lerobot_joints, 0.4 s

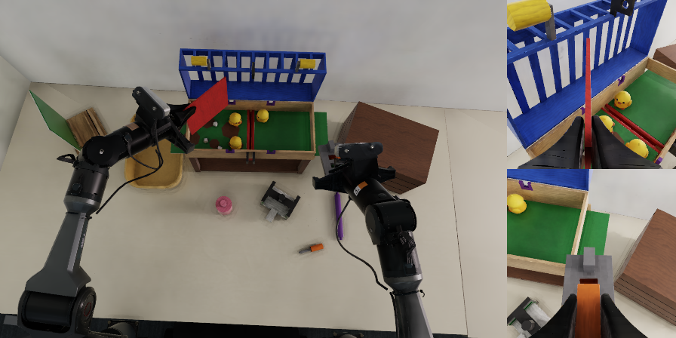R joints 10 89 -88 1 51 0, 422 -209 305, 65 13 -75, 20 -98 0, 16. L joints -5 107 -97 -57 42 67, 517 130 324, 66 -62 -43, -68 -74 1, 4. Camera 195 -3 1002, 28 -2 -96, 5 -100 3
{"right_j1.pos": 10.4, "right_j2.pos": 88.9, "right_j3.pos": -87.9, "right_j4.pos": 0.5, "right_j5.pos": 50.7, "right_j6.pos": 0.0, "right_grip.pos": 16, "left_j1.pos": -5.1, "left_j2.pos": 107.3, "left_j3.pos": -97.4, "left_j4.pos": -57.0, "left_j5.pos": 42.4, "left_j6.pos": 66.7, "left_grip.pos": 4}

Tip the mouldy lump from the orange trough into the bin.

{"right_j1.pos": 1.7, "right_j2.pos": 74.0, "right_j3.pos": -70.9, "right_j4.pos": 13.6, "right_j5.pos": 48.1, "right_j6.pos": -17.8, "right_grip.pos": 0, "left_j1.pos": -5.4, "left_j2.pos": 106.9, "left_j3.pos": -97.6, "left_j4.pos": -57.6, "left_j5.pos": 41.8, "left_j6.pos": 67.4, "left_grip.pos": 0}
